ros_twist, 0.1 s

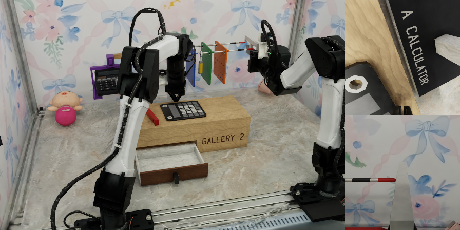R 515 -279 264, 99 0 12, 0 -100 0, 10. L 431 44 148, 30 -9 -95, 90 -30 32, 0. Camera -658 297 701, 85 -19 -49, -21 -98 0

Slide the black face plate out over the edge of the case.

right_twist: {linear: {x: -0.001, y: 0.079, z: 0.002}, angular: {x: 0.00, y: 0.00, z: 0.00}}
right_gripper: {position: 0.000}
left_twist: {linear: {x: 0.003, y: 0.000, z: -0.024}, angular: {x: -0.02, y: -0.03, z: 0.01}}
left_gripper: {position: 0.000}
